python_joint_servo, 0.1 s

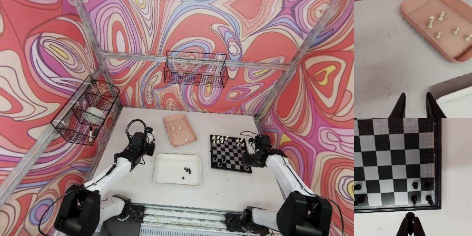R joints -7 77 53 -48 0 -1, 282 -339 108, 30 -3 -95, -10 -99 0, 8. L joints -14 69 36 -8 0 1, 336 218 134, 73 -19 -66, -25 -97 0, 22. Camera -93 53 882, 65 3 -76, 7 -100 3
right.servo_j([-0.120, 1.349, 0.928, -0.836, 0.000, -0.025])
right.gripper.move(0.008)
left.servo_j([-0.247, 1.203, 0.632, -0.141, 0.006, 0.011])
left.gripper.move(0.022)

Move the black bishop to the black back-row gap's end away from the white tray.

right.servo_j([-0.080, 1.331, 0.884, -0.798, 0.000, -0.021])
right.gripper.move(0.004)
left.gripper.move(0.023)
